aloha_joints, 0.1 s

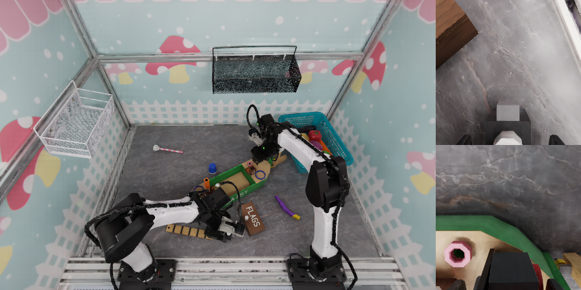R joints 19 120 104 -60 -3 -10, 433 -143 111, 21 13 -97, 49 -87 -1, 56. L joints -54 92 44 -25 24 55, 125 17 33, -17 -46 -87, -93 37 -2, 54. Camera -118 47 886, 63 0 -78, 0 -100 0
[-0.942, 1.598, 0.771, -0.432, 0.414, 0.951, 0.58, 0.338, 2.093, 1.824, -1.049, -0.055, -0.169, 0.61]

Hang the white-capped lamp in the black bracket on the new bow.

[-0.948, 1.617, 0.766, -0.411, 0.409, 0.941, 0.56, 0.327, 2.051, 1.869, -1.119, -0.058, -0.179, 0.61]
